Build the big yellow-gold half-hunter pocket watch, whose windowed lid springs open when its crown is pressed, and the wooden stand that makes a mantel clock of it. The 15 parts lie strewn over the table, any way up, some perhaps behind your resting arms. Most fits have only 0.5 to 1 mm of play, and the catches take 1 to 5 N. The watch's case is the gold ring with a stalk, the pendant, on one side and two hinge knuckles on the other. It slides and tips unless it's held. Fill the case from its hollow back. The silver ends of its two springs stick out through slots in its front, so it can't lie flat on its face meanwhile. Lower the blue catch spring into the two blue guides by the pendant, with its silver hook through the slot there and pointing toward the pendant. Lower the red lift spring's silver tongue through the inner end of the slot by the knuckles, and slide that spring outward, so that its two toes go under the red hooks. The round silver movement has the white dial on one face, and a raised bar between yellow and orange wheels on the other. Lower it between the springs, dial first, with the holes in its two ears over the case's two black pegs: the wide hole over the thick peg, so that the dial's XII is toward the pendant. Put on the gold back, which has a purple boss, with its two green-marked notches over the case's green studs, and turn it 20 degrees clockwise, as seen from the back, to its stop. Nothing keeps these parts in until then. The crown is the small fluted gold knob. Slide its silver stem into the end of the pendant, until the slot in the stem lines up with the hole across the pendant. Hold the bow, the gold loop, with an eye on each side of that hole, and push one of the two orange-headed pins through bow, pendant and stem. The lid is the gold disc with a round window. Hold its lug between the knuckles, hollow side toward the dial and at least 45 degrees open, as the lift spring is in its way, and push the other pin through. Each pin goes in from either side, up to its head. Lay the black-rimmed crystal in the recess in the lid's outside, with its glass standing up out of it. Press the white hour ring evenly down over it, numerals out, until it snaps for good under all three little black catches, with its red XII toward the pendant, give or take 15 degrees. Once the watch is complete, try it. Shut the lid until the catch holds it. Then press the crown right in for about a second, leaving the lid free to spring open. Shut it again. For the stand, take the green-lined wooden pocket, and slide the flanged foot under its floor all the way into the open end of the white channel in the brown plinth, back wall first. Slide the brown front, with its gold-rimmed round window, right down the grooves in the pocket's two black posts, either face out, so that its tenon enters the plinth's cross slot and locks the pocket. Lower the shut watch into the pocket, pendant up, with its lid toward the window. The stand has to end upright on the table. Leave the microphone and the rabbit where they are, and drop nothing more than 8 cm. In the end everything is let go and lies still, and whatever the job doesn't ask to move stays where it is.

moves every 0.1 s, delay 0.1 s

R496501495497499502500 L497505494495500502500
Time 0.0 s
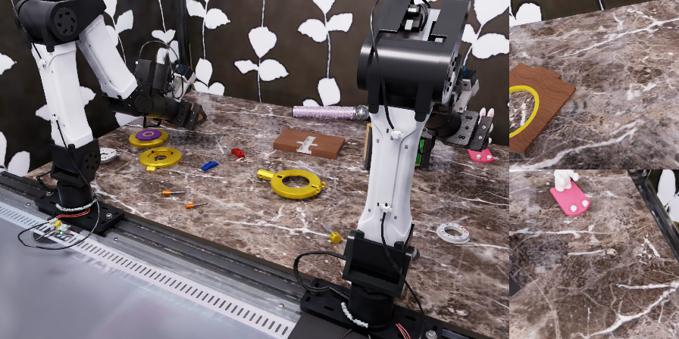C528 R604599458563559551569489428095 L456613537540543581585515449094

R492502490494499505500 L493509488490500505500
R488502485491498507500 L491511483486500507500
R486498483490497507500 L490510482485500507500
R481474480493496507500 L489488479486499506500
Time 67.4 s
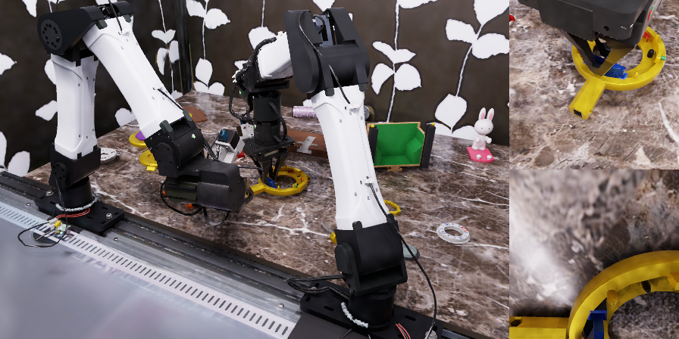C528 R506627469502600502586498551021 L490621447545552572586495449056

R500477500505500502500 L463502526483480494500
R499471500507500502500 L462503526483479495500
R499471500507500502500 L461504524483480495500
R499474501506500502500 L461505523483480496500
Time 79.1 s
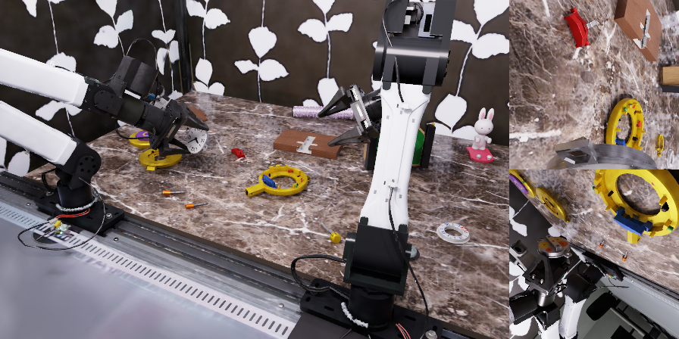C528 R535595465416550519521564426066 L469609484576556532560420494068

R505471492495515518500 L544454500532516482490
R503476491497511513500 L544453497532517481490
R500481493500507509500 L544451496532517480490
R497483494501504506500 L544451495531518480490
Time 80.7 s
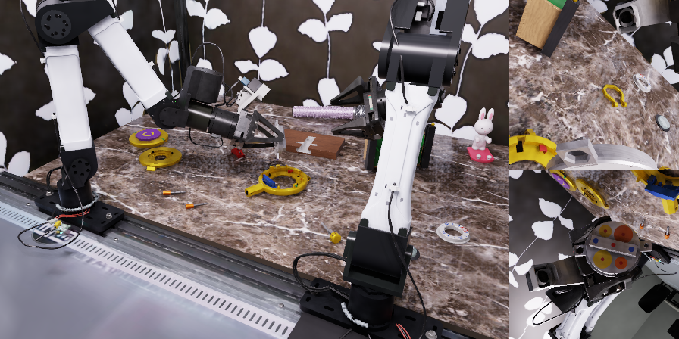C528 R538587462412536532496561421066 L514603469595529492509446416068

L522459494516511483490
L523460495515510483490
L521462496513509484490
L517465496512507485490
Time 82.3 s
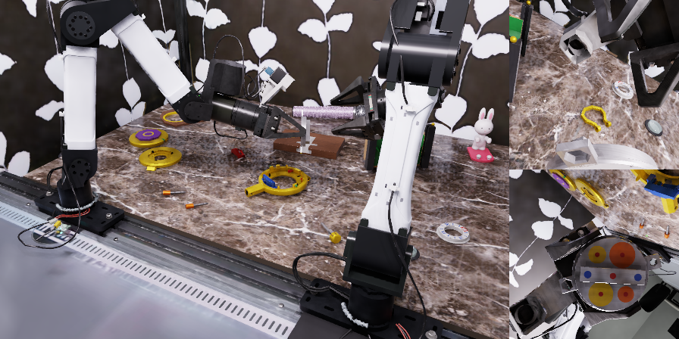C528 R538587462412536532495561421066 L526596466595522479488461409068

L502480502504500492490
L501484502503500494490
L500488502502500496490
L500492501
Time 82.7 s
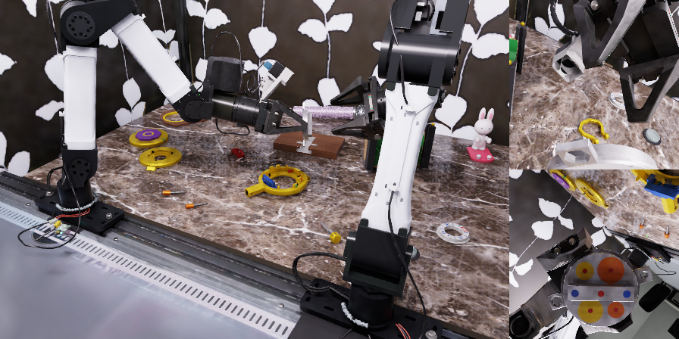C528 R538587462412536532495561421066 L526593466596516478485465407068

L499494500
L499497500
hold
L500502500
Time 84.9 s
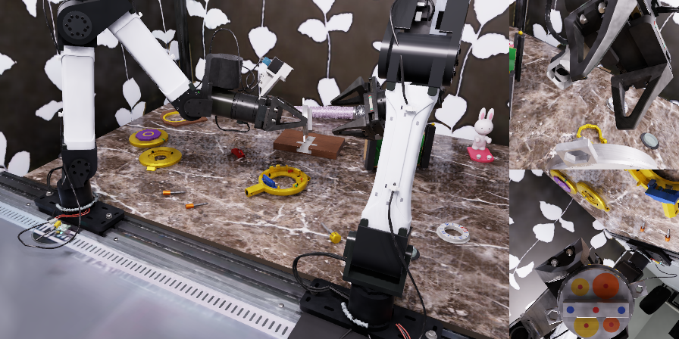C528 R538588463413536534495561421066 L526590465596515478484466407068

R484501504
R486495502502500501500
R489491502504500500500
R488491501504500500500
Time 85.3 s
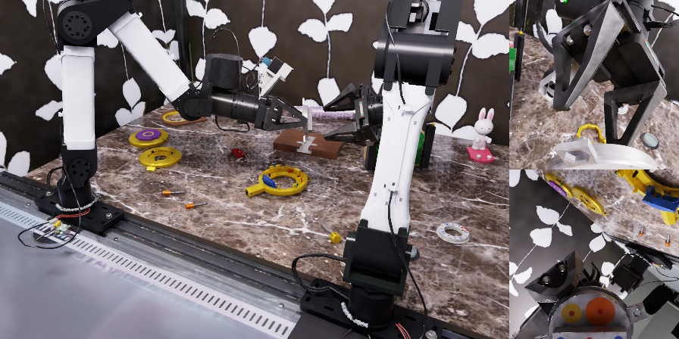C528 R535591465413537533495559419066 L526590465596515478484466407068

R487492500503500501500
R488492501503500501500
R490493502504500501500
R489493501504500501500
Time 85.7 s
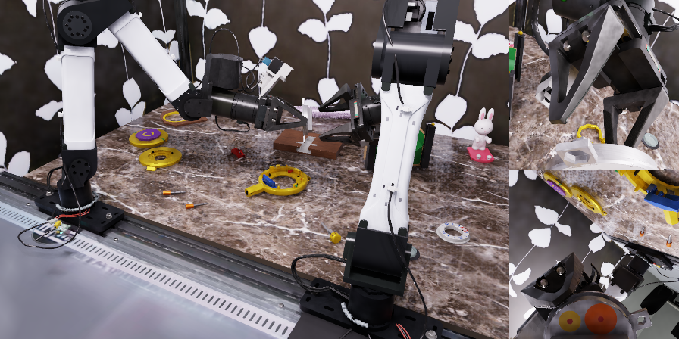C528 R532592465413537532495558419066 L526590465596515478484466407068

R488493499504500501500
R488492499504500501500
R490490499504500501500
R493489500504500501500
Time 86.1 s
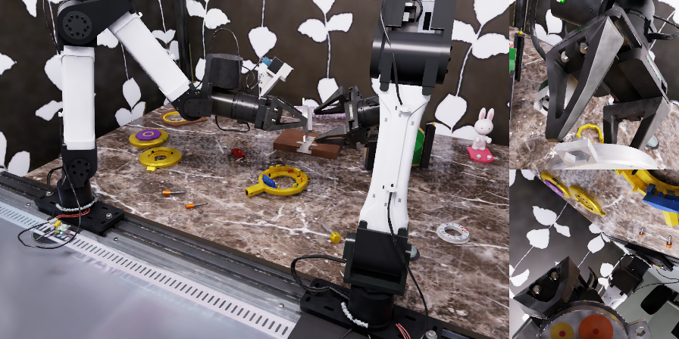C528 R530593465413537532495558419066 L526590465596515478484466407068

R495489499504500501500
R495490499504500501500
R495490499504499501500
R495490498504499501500
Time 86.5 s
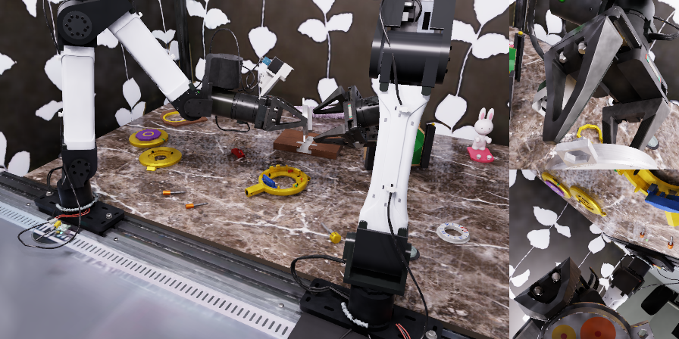C528 R530593466413537532495558419066 L526590465596515478484466407068

R495490498503499501500
R496492499
R498496500
hold
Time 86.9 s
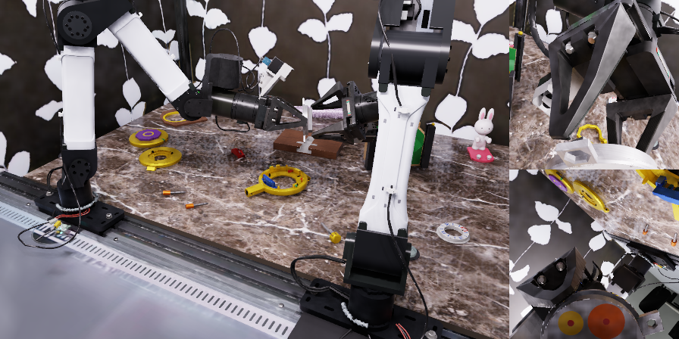C528 R529590465413536533496561421066 L526590465596515478484466407068

hold
hold
hold
hold
R501502500
R500502500
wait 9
R500502500500500500473
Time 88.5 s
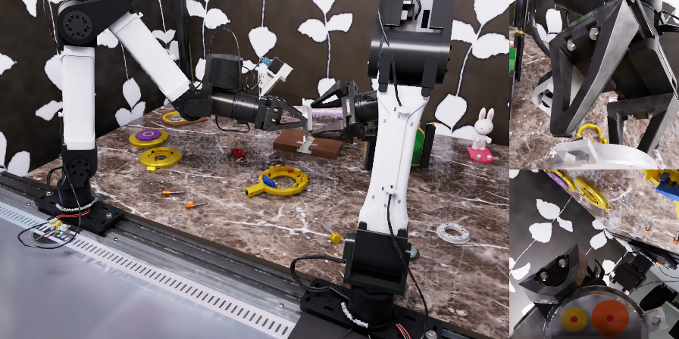C528 R528590465412536533495561421066 L526591465596515478484466407068

R500502500500500500473
R500501500500500500485
R501500500500500500487
R500500500500500500487
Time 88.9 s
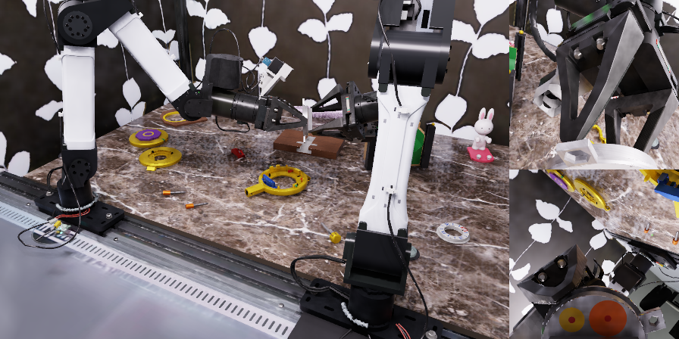C528 R528590465412536533495561421052 L526591466596515478484466407068

R500500500500500500487
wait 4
L500500499500500499514
L500500500500500499514
L500500500500500500511
L499503500
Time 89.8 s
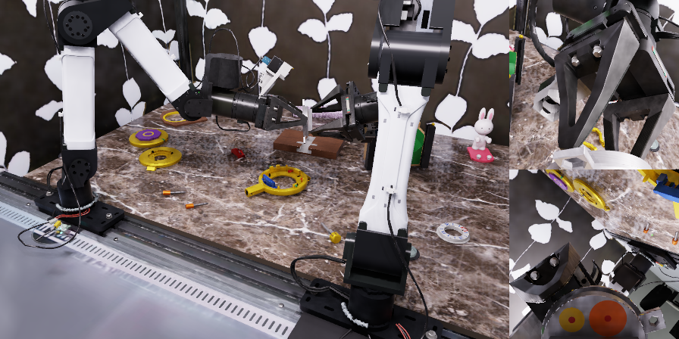C528 R528590465412536532495560420052 L527590466597514478484467407080

L499504499
L499505499
L499505500
L499505500
L499504500
L499503499
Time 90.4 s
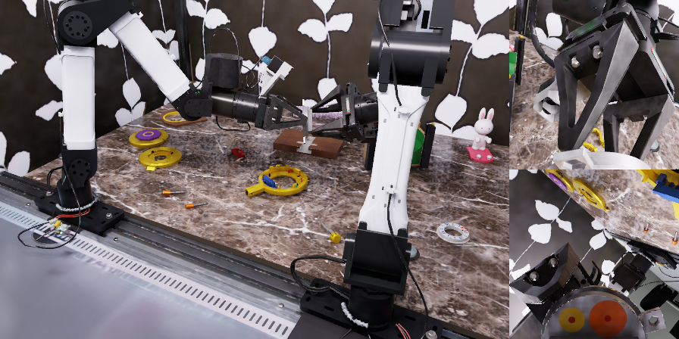C528 R528590465412536532495560420052 L527590466597514478484467407080

L499502500
hold
hold
hold
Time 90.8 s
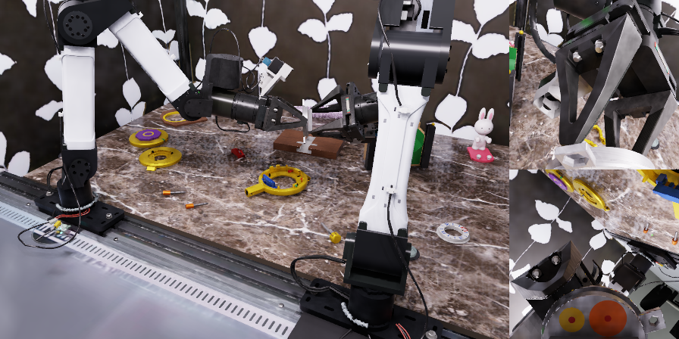C528 R528590465412536532495560420052 L526591466596515478484466407080

hold
L498499500
L496499501500499499500
L491499502
L487498503500498499500
L482495505500497499500
L479489507501496497500
L478493508500494500500
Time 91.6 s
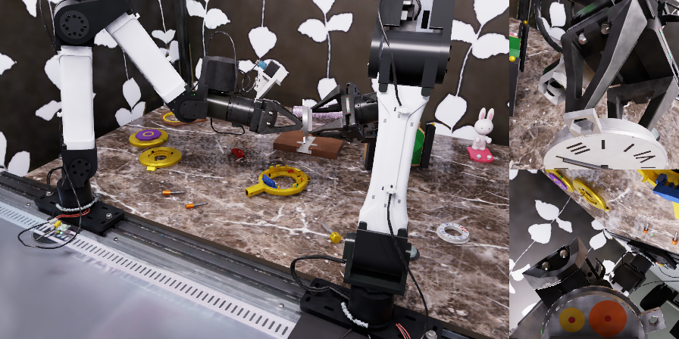C528 R528590465412536532495560420052 L523592466596517479486465407080

L477501510498492505500
L477508511496490509500
L477514512495489511500
R498503502504498495490 L468515514494487514500
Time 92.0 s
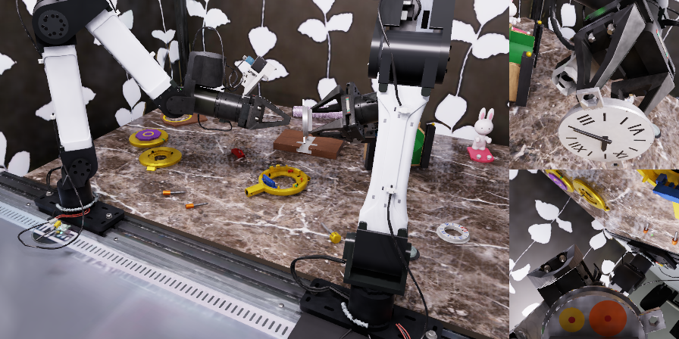C528 R528590465412536532495560420052 L517591468597519485493464407080

R496507503506495491490 L460516515493485516500
R495508503507494490490 L462512513494486514500
R490510505509491487490 L460511512494485514500
R486511508511489486490 L457516512493485516500
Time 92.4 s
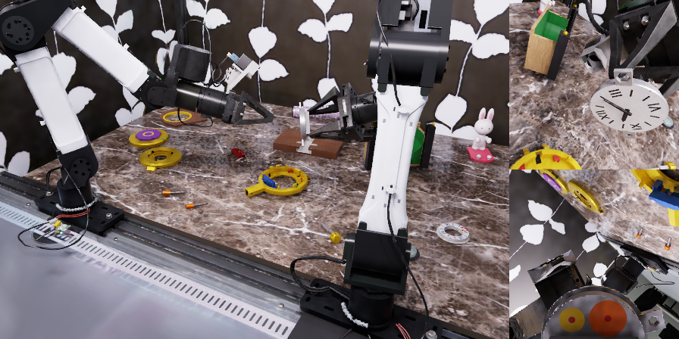C528 R527592465413539530501563422052 L507591472596529497509460409080

R487510509510490487490 L461518511493486515500
R486512510511489486490 L458516511493485516500
R487515512511489485490 L456517511493485517500
R490515511509490487490 L460517509494487515500
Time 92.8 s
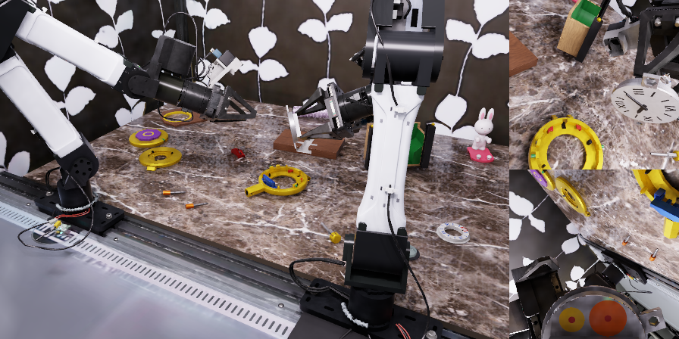C528 R521593466415546525517569430052 L496591475592539507525457413080

R488517512509489486490 L458515510494486515500
R487520513510488485490 L456515510493485516500
R489518512508490487490 L462513509494487514500
R487518512510489486490 L461506510494486513500
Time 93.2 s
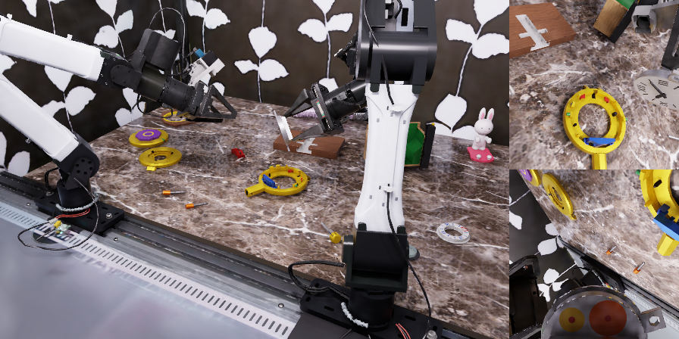C528 R516596468418554520533572439052 L484593478585550517542457420080

R487519513510489485490 L459502511495485513500
R490517512509491487490 L466499509496488510500
R488518514510489485490 L463498509496487511500
R487519515511488484490 L459500509495486513500
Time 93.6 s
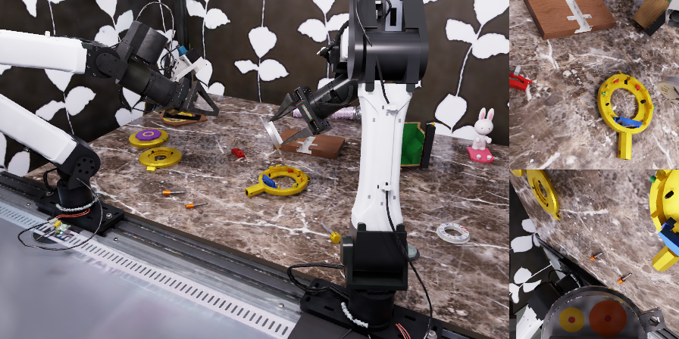C528 R511598469423562515547572449052 L473593481576559526556459428080

R490517514509490486490 L466500508495488511500
R488518513510489486490 L463499509496487511500
R488520514511489484490 L459500508495487512500
R491518514509491487490 L465500507496489510500
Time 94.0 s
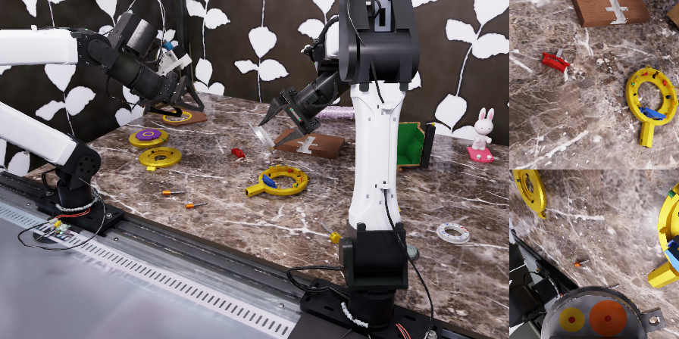C528 R506601471429569513561569461052 L463592485566567533569462438080

R488518516510489486490 L463497507497489511500
R487518517511488484490 L461498507496489512500
R491516516510490486490 L467498506497491510500
R488517514511489485490 L464497507497490511500
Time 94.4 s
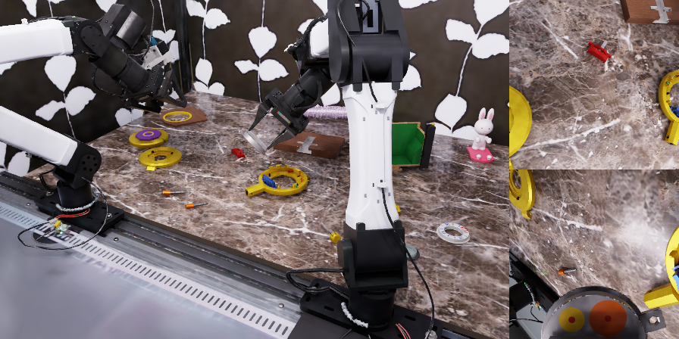C528 R501604473436576511572564475052 L452590489555574539580467451080

R488519515511489484490 L461499506497489513500
R491517516510491486490 L467498506497491511500
R488518517511490486490 L465498507497490512500
R488518517512489484490 L462500508496489513500
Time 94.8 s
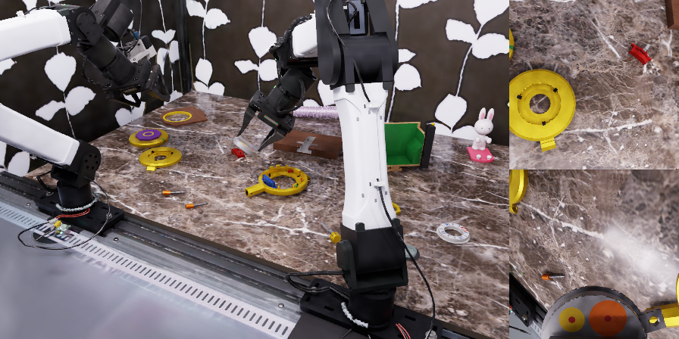C528 R495606474444582511581557489052 L442589492543579544589473462080

R490516518511490486490 L467499507497491511500
R488516518512489486490 L464498507497490512500
R487517519512489485490 L462498507496489513500
R491515518511491486490 L466498507496490512500
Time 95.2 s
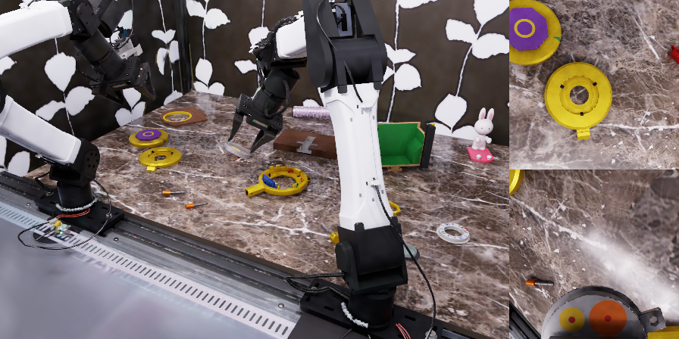C528 R491609476452587512588548503052 L432588495529584546595481475080

R487516519512489485490 L473497507497491509500
R485517519513488483490 L479496507498493505500
R482518521515486481490 L484496505499495503500
R479520521516484480490 L491496502500498502500
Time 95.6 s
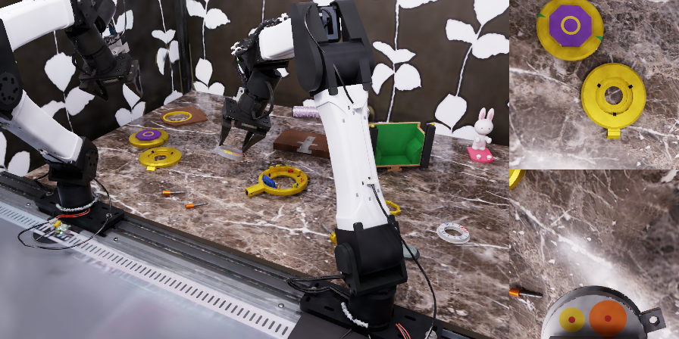C528 R485611478461591515591536518052 L424588499518587546598487487080

R480520521516484479490 L497498499
R482519523517485479490 L498498498
R483518524516486481490 L498498498
R485517523515488483490 L498498498
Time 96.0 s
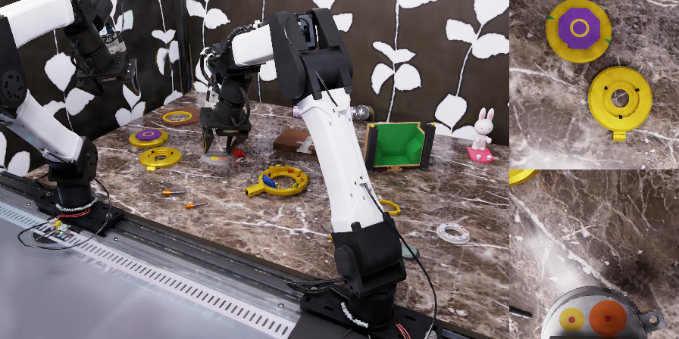C528 R477616481473594520591518538052 L422587499516587546599488488080

R489515521513491486490 L499498498
R493515517510495490490
R496515515508497493490
R497515515506499495490
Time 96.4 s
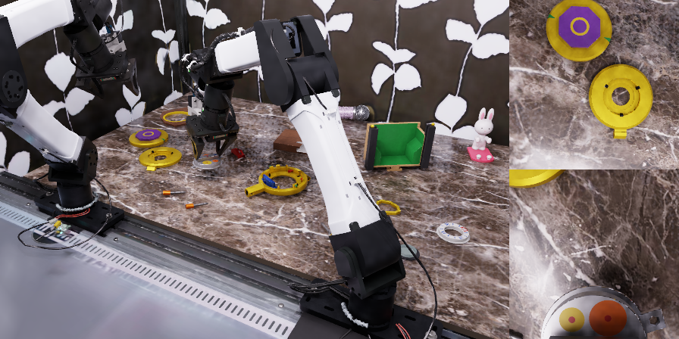C528 R472619482479595525587506549052 L422587499516588545599488488080

R496516514505499496490
R496518511504499496490
R494518510504499496490
R494517510505499497490
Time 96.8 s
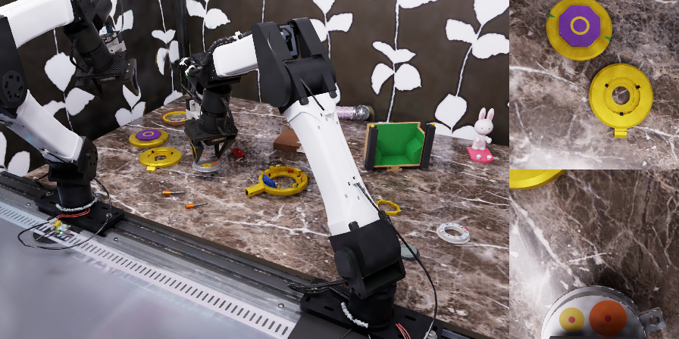C528 R471621483480595526586504550052 L422587499516588545599488488080

R495515510504500497490
R498514510504500497490
R500514508503501496490
R501514508503501496490
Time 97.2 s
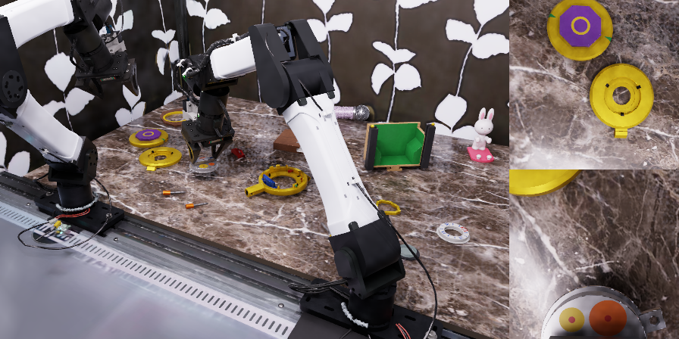C528 R469621484480594527586504551052 L422587499516588545599488488080

R501514508503501496490
R501514508503501496490
R501512506502501497490
R501507504
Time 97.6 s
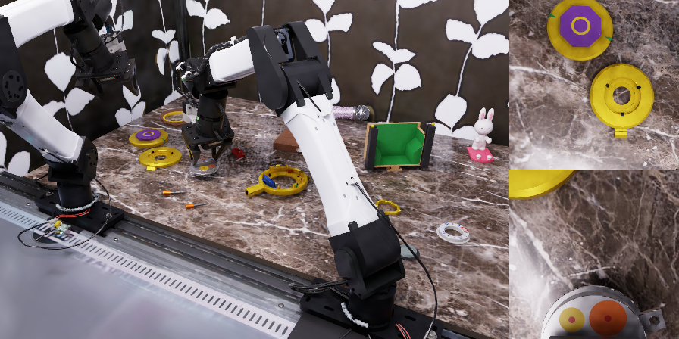C528 R470624485482594528586501551052 L422587499516588545599489488080

R500501503
R500498502
hold
hold
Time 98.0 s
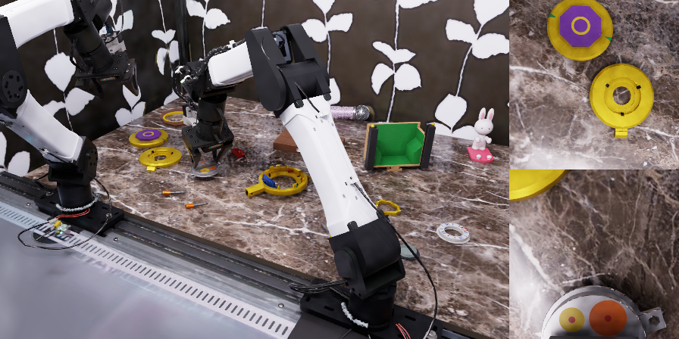C528 R470625486483594530586500550052 L422587499516588545599489488080

R500502499
R500505499
R500506499
R500510498
R501512498
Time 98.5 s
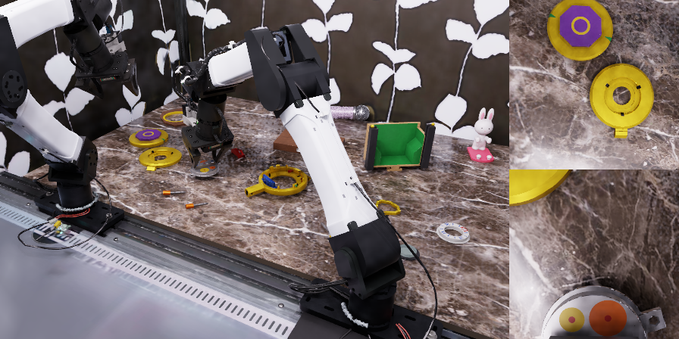C528 R469625486483594531586500550052 L422587499516588545599489488080

R501513498
R501511497
R501509497
R501506497
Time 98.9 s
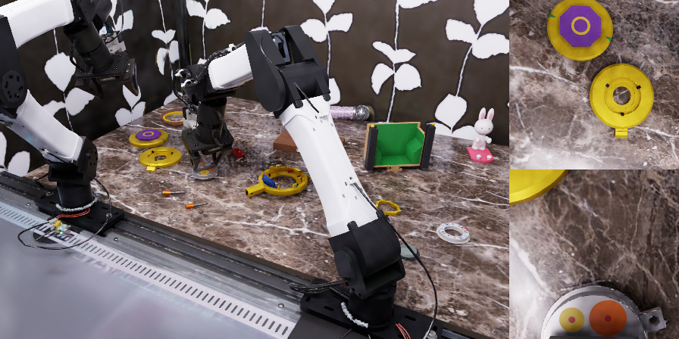C528 R469627486483594531586500550052 L422587499516588545599489488080

R501506497
R501506497
R501506497
R501504498
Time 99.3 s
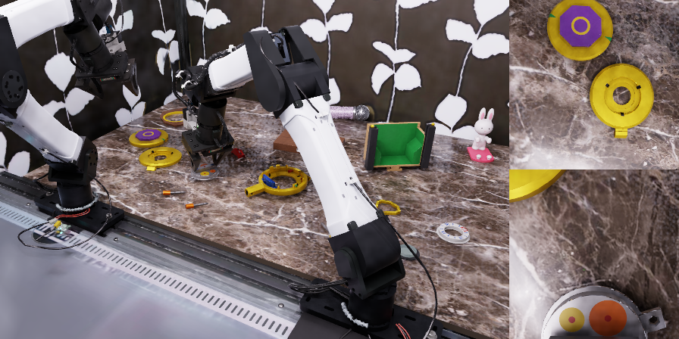C528 R470628486483594531586499550052 L422587499516588545599489488080

R500502498
hold
hold
R500501499499499500514
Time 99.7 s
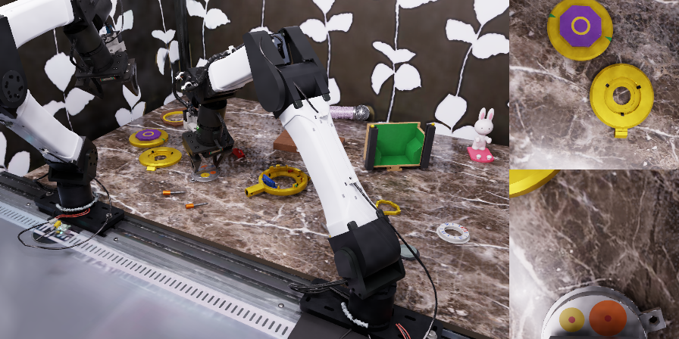C528 R470628486483594530586499550052 L422587499516588545599489488080

R500501499499499500513
R500501499499500500510
hold
hold
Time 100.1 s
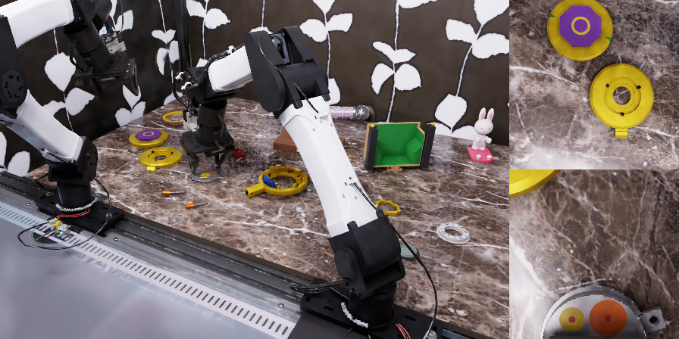C528 R470628486483594530586499551064 L422587499516588545599489488080

hold
hold
hold
hold
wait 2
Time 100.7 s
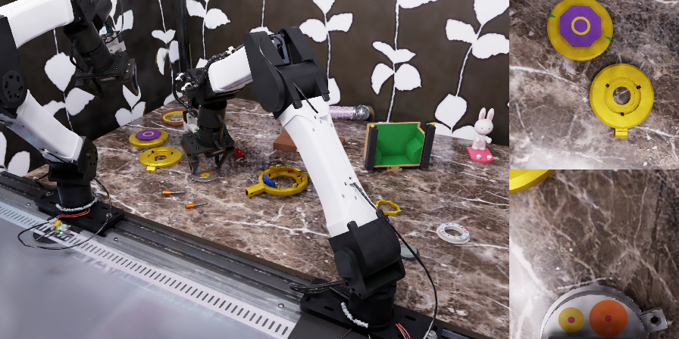C528 R470629486483594529586499551064 L422587499516588545599489488080

R500498501
R500498501
R500498502
R499498502
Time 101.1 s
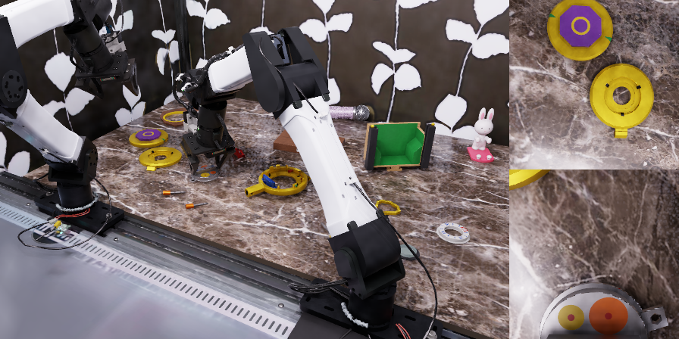C528 R470629485484594529586499551064 L422587499516588545599489488080

R499498502
R500498501
hold
hold
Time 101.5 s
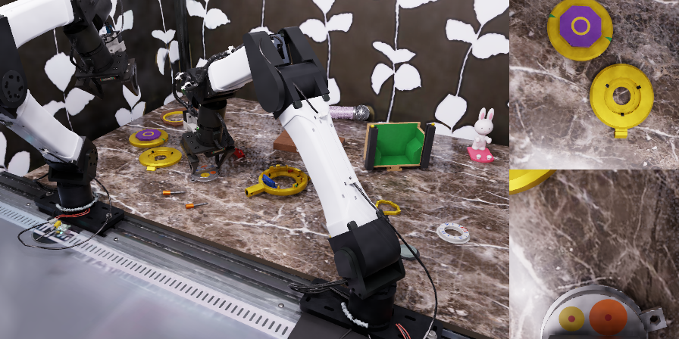C528 R470629486483594529586499551064 L422587499516588545599488488080

hold
R500498500
R500496499501499500500
R500492499
R501488498502500501500
R502483497503500502500 L507502507501502501473
R502477496503500502500 L514504513503504502473
R510471495504502502500 L527510514502509503485
R517464496505503503500 L534516513500512504500
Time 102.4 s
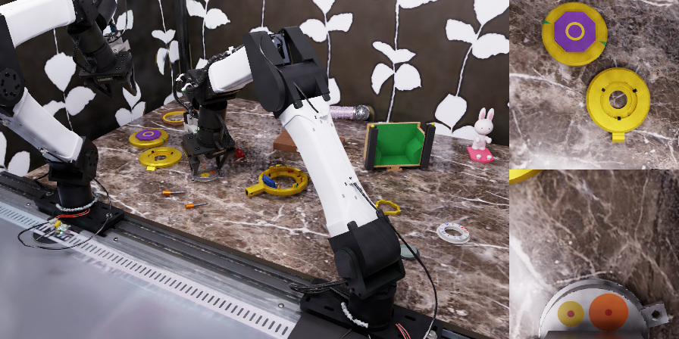C528 R470629485484594529586499551064 L425587501517587546598490483054

R522464496505505503500 L533520509498512504500
R530465496504507502500 L529522507497512505500
R538468497503509502500 L528524506497512505500
R545471494502510501500 L529523505497513505500
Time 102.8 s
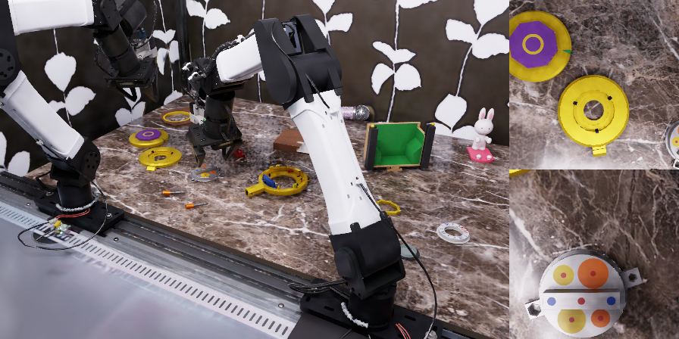C528 R476622482484594531588500548064 L437592504521589541594493468054

R535476495502507501500 L520519503498509504500
R534475492501507501500 L520519502497510504500
R535475490501507501500 L522519502498512505500
R541475486500508501500 L529523502496515506500
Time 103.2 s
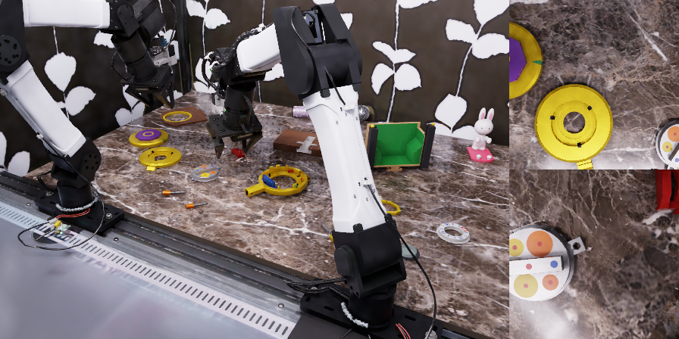C528 R487617481486594532591500541064 L445597505522591536591494458054

R545472486500509501500 L531523503496516506500
R546471487500509501500 L532519505498516505500
R544473485500509501500 L532515506498516504500
R544476483499508500500 L533516506498517504500
